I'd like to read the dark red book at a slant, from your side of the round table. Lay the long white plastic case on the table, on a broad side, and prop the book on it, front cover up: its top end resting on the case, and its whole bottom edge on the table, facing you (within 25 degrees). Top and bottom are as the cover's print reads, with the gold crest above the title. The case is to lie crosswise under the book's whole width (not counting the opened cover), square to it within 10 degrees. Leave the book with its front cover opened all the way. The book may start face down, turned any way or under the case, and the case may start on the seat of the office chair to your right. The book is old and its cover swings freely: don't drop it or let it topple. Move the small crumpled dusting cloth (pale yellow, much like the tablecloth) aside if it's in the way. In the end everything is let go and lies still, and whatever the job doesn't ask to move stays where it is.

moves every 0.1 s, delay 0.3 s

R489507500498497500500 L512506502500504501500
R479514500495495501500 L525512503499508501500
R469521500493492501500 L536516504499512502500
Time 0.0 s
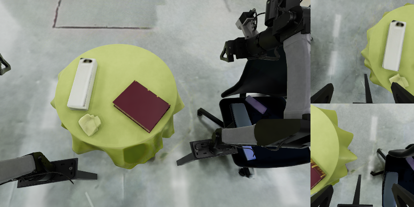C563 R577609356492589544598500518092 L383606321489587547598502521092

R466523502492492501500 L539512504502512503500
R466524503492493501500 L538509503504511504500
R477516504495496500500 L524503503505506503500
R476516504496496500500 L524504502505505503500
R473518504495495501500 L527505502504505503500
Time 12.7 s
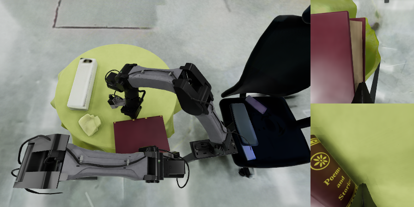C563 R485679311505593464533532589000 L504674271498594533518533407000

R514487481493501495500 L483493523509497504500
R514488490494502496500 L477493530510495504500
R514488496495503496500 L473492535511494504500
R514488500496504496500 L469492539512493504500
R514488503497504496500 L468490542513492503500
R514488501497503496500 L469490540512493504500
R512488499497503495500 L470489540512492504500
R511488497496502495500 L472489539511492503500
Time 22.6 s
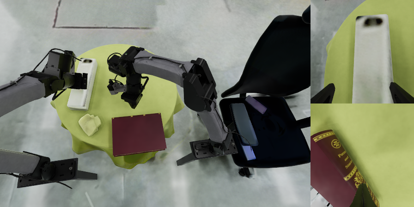C563 R484667321497595468534531589000 L418660353489578561599511503088

R500484499 L518497511508506491500
R501494499 L518496509507506491500
R501502498 L518496508507506491500
R500505499 L518497508507506491500
R499505499 L518497508507506491500
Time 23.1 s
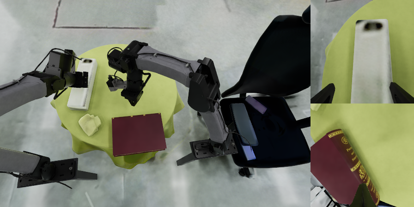C563 R484660321494595469533531589000 L418660355490577563599510504088

R499505500 L517496508506506492500
R499505500 L515493509506505493500
R500505500 L511492508506504495500
R500505500 L507494506504502497500
R500504500 L504496503503501499500
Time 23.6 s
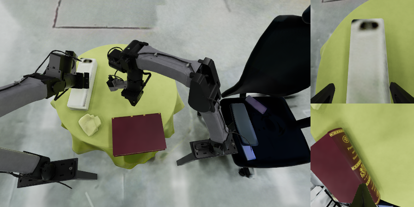C563 R484659321495595469534531589000 L420661356495576564600505502088

R500504500 L502496502
R500504500 L500498501
R500504500
R500504500
R500504500
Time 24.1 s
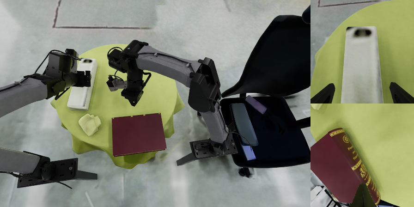C563 R484659321494595469533531589000 L422659358499574568600501500088

R500504500
R500504500
R499503500
R499503501
R499502501
R499502501
R499502501
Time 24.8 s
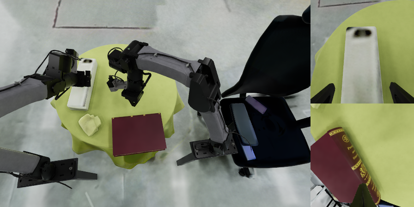C563 R485660321495595469534531589000 L422659358499573568600501500088

R499501501
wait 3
L499508501
L499517503
L499516504
L501519505
L501519506
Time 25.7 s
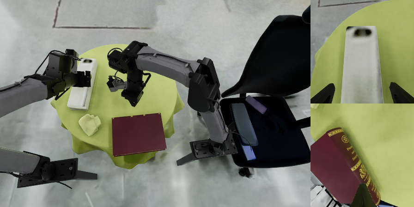C563 R484660321495595468534531589000 L422660357499574568600501500088

L501520505
L501517505
L501514505
L501511506
L501513505
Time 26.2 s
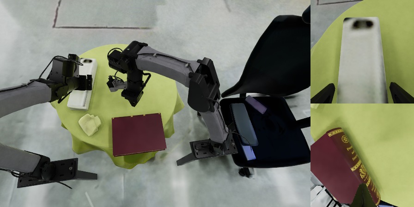C563 R484660321495595468534531589000 L422667357499574567600501500088

L501514504
L501515504
L501512504
L501509504
L501506503
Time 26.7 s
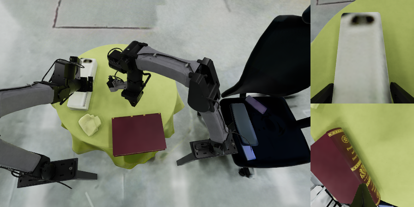C563 R484660321495595468534531589000 L422670357499574568600501500088

L501506503500500500476
L500507502499500500476
L500507501499500500484
L501506501499500500484
L500506500498500500484
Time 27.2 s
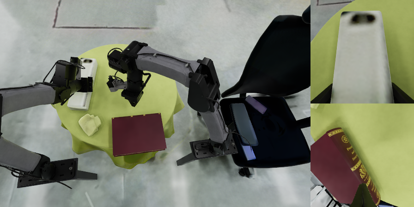C563 R484660321495595468534531589000 L422671358499573568600501500082

L500506498
L500506497
L499506497497500500490
L499506497497500500490
L500506496497500500490
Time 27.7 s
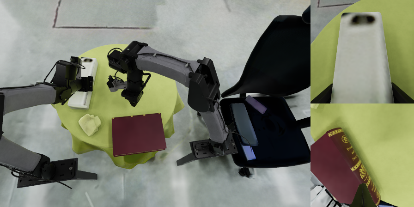C563 R484660321495595468534531589000 L422671359499572570600501500082

L500506496497500500490
L499506496497500500490
L499506496497500500490
L500506496497500500490
L500506496497500500490
L500496496497505500490
L500485496497509500490
L502478497497514500490
L504471498497518500490
L510468502498522500490
L516466505500525500490
L523466510503529499490
L527466515505532498490
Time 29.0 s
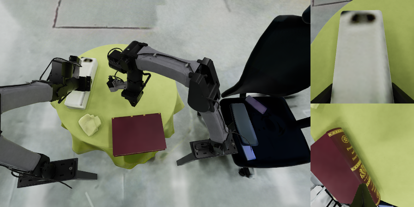C563 R484660321495595468534531589000 L421671359504575566600501493082

L527466521506533498490
L526466526508533498490
L526466525508533497490
L526465524509534497490
L526464523509534496490
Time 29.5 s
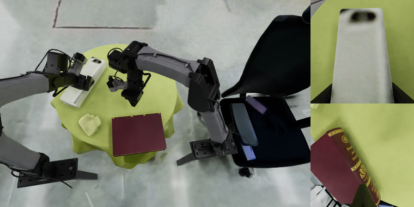C563 R484660321495595468534531589000 L426670361523579557593499464082

L526463522509534496490
L527462521509534495490
L526462519509534495490
L526462517508534494490
L525463514507534494490
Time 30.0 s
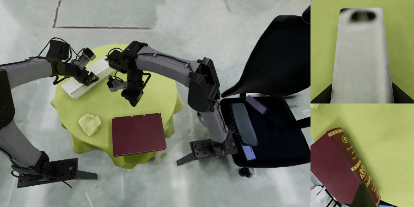C563 R484660321495595468534531589000 L433669368542579545576497435082

L525464512506533494490
L524464509505533493490
L523467504504532493490
L521470500503530492490
L518479493502527492490
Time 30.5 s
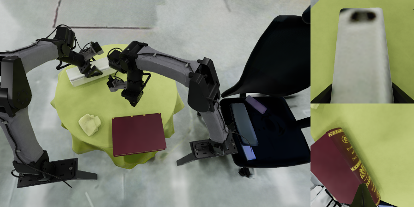C563 R484660321495595468534531589000 L439667377555578529548499412082

L516486488501525492490
L513491485500522492490
L512490486500519491490
L510489486499515492490
L508492485498511493490
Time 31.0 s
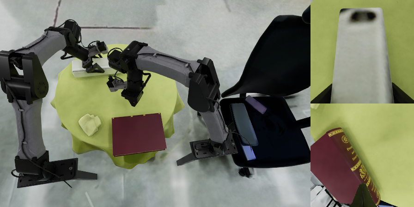C563 R484660321495595468534531589000 L443670381561578513520501402082

L507495486498508493490
L507498487498506494490
L506499488498505494490
L506502488498505494490
L506505488497505494490
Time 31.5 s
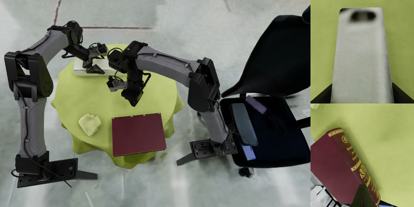C563 R484660321495595468534531589000 L444671381564576507509502400082

L506508487497505495490
L505509488497505496490
L506509488497505496490
L504509488497505497490
L504509488497505497490
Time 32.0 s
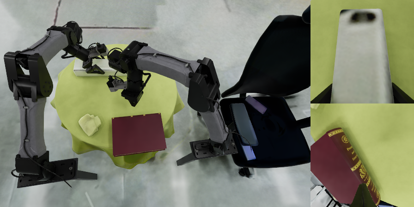C563 R484660321495595468534531589000 L444671380566575507509502400082

L504509488497504497490
L504509488497504497490
L503509488497504497490
L503509488497504499490
L503509488497504499490
L503509488497504499490
R500493493505498501500 L503508490497504499514
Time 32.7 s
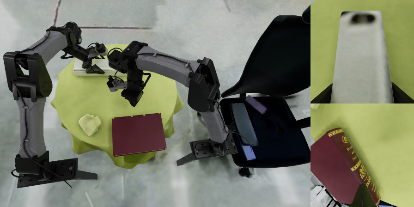C563 R484660321495595468534531589000 L444671380568573507509502400082

R501486487509497501500 L504508491497504499511
R504476479516495501500 L504506491497504500509
R506465469522493502500 L504499490497503499500
R504465475519495504500 L504492491498503499500
R504467478522496505500 L504484492498503499500
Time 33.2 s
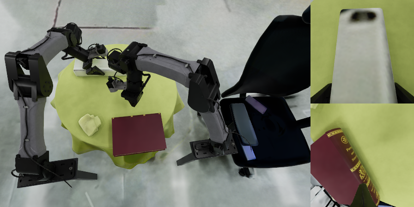C563 R484661320496596471532529590000 L444673381568573507508502400091

R506475480524497503500 L504475492498503499500
R509483476527497502514 L504463491498503499500
R507483470529495503507 L504454490497503499500
R506485472530495505518 L503450487498502498500
R505486477531497507512 L503448486500501497500
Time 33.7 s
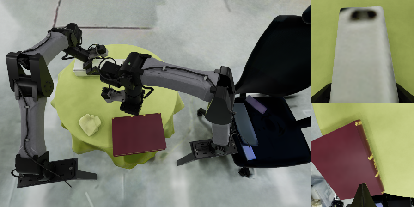C563 R486651308496600492520509598001 L444672381568573507508502400092

R505490480531497508531 L499454479498499496500
R504493481532497509522 L496449476499497496500
R503495481532497510534 L489444467499495495500
R502496480532497511523 L483441465500493493500
R501497484529498511526 L476443465502490492500
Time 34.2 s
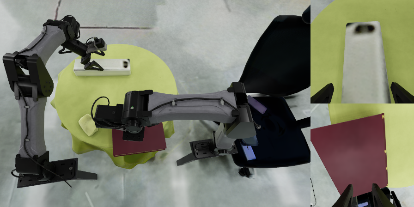C563 R489650292495597522504478598037 L444664381568573508508503400092

R500497488526499511515 L473447466504489491500
R500500491524500511508 L475452465504489491500
R501506491524500509506 L478453466505490490486
R502512488524499507506 L479453467506491490486
R502516487524498507500 L478454466506491490493
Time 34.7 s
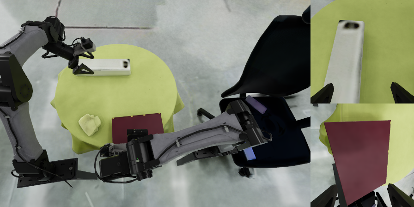C563 R490652280486586549495450587079 L435655368568572512519499402092

R502509495519499507500 L487459475506494491500
R502510495518499507500 L488460473505494491467
R501513493519498508500 L487462469505493491467
R502520487522496507500 L482461461504492490483
R502515490518496506500 L487462470505494492500
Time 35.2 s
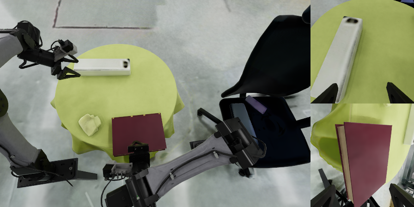C563 R491658273480574564493434575084 L424648358570568524531501405070

R502515493517497507500 L488461471506494492468
R501513495518497508500 L489465465504495491468
R502519493520496508500 L485465458504494490483
R502514493517495506500 L490467466504496492500
R500505499514496506500 L493466463504496491492
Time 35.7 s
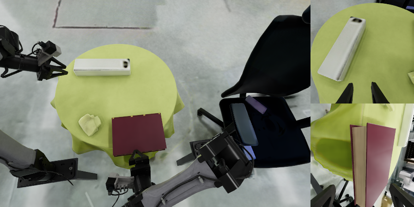C563 R491666267476563574491423563084 L415643350569564534542502409022

R497498504512496507500 L493467460503496490493
R497500507513496507500 L490466453503495489500
R498500506512496506500 L494469462503496491500
R498501509511496505500 L499469463503497491496
R498500511510496505500 L502471464502498491500
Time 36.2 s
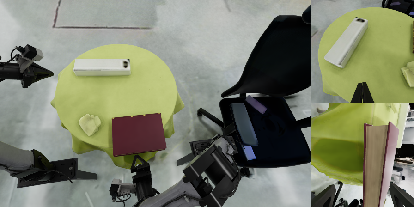C563 R492674265473553580491415553084 L404637341568559544552503415003

R498500513510495505500 L501471463502497490500
R499501514510496504500 L500471465502496491500
R499500512509496503500 L507472469502498491500
R498498510509496502500 L511473473505499492500
R499497509508496502500 L512474476507500493500
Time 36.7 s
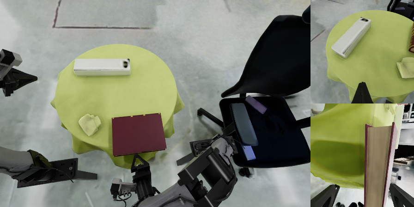C563 R491676267470548582492413548084 L395634332565556551560503420000

R500497508508496501500 L512474478508500493500
R501497508508497501500 L511474480508499493500
R501495508508497501500 L512474481508499493500
R501496507507498501500 L512474481508499494500
R500496505505498501500 L512474482508499494500
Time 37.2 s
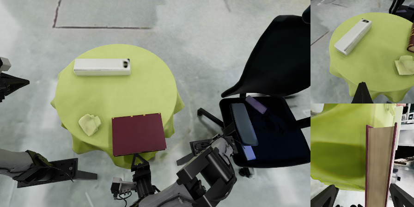C563 R491677268468546583493412547084 L392632327565553555562505422000

R500497503503499501500 L514476485506500494500
R500498502 L516477487505500493500
L518478488503500493500
L517478489502500493500
L516479489502499493500
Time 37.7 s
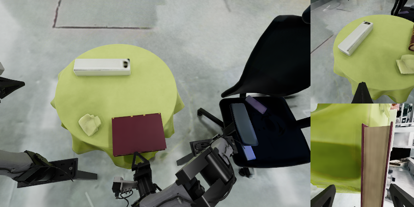C563 R491676269466541585492409541084 L390630325564549559563511423000

L516478489502499493500
L515481490501499494500
L512487491499500494500
L508495494497500494500
L505499496497500495500
